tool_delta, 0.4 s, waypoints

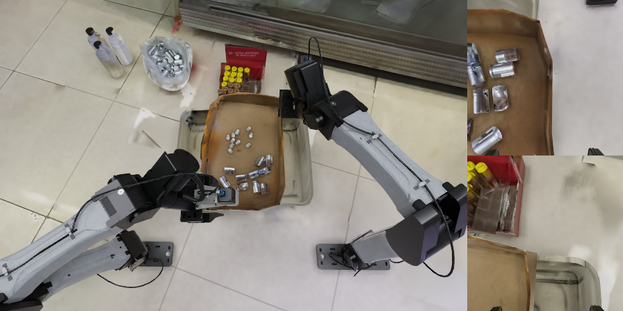R 142 642 400, -6 78 63, 100 6 1, 57. L -57 652 123, 65 76 3, -3 6 -100, 57. Camera 851, -3 94 35, 100 3 0

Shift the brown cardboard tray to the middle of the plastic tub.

done
